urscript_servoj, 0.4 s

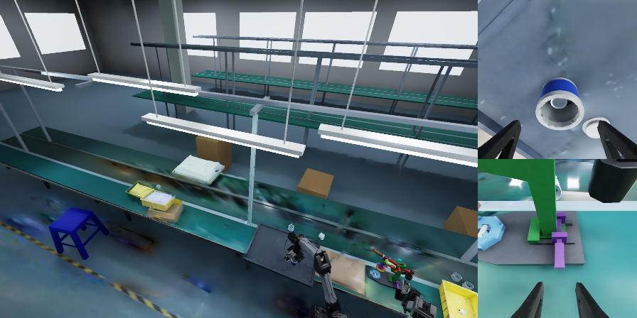R joints -23 77 14 28 -13 -11, 309 -277 54, 82 -8 -57, -9 -100 0, 37. L joints 41 127 111 -73 2 -98, 327 485 87, 3 -2 -100, 65 76 0, 87. Camera -861 589 1754, 80 25 -54, 30 -95 0
servoj([-0.3940, 1.3452, 0.2372, 0.4850, -0.2317, -0.1879]) # right
rq_move(153) # right
servoj([0.7220, 2.2183, 1.9455, -1.2816, 0.0425, -1.7129]) # left
rq_move(13) # left

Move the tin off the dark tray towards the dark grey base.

rq_move(151) # right
servoj([0.7220, 2.2028, 1.9358, -1.2751, 0.0398, -1.7215]) # left
rq_move(11) # left
